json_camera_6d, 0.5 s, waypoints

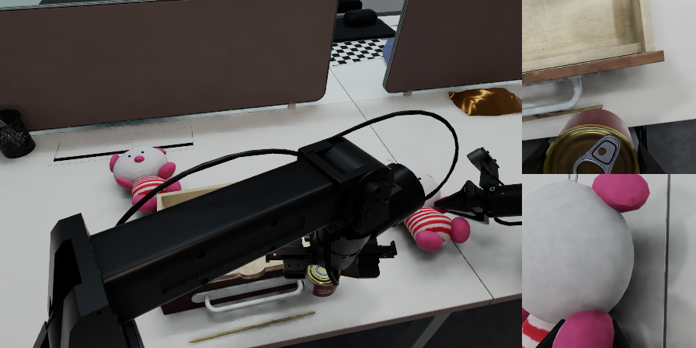R 370 66 709, -67 15 72, 72 34 60, 27. L 92 146 527, -1 53 85, 100 -1 2, 53. Camera 598, 0 -73 -69
{"right": {"position": [0.370, 0.066, 0.709], "rotation": [0.158, -0.928, 0.338, 0.722, 0.342, 0.602], "gripper": 0.027}, "left": {"position": [0.092, 0.146, 0.527], "rotation": [-0.021, -0.846, 0.533, 1.000, -0.013, 0.018], "gripper": 0.053}}

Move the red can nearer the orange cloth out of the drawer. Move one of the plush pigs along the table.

{"right": {"position": [0.383, 0.099, 0.660], "rotation": [0.117, -0.936, 0.333, 0.706, 0.314, 0.635], "gripper": 0.000}, "left": {"position": [0.158, 0.174, 0.554], "rotation": [0.071, -0.862, 0.501, 0.997, 0.053, -0.050], "gripper": 0.013}}
